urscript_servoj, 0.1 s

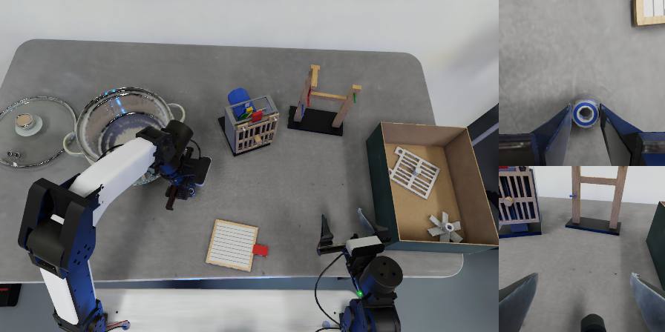R joints 2 1 1 -14 -7 -1, 235 -274 102, 95 14 -28, 14 -99 -2, 87. L joints -25 112 82 -54 15 79, 327 102 29, -6 -25 -97, -97 25 0, 27. Camera 15 -4 852, 42 -6 -90, -1 -100 6
servoj([0.0409, 0.0117, 0.0157, -0.2386, -0.1191, -0.0222]) # right
rq_move(0) # right
servoj([-0.4320, 1.9622, 1.4226, -0.9504, 0.2552, 1.3873]) # left
rq_move(175) # left

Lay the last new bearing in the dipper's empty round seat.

servoj([-0.4396, 1.8133, 1.3857, -1.0569, 0.2540, 1.3693]) # left
rq_move(255) # left
